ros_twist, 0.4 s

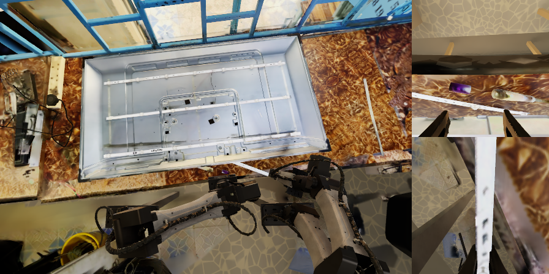R 129 -312 8, 8 21 -97, 93 -37 0, 14. L 142 -48 64, 31 3 -95, -9 100 0, 57. Camera 150 -4 866, 20 2 -98, -2 -100 -2

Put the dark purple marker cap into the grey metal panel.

right_twist: {linear: {x: 0.000, y: 0.002, z: 0.000}, angular: {x: 0.00, y: 0.00, z: 0.00}}
right_gripper: {position: 0.000}
left_twist: {linear: {x: 0.000, y: 0.001, z: -0.002}, angular: {x: 0.01, y: 0.00, z: 0.00}}
left_gripper: {position: 0.056}
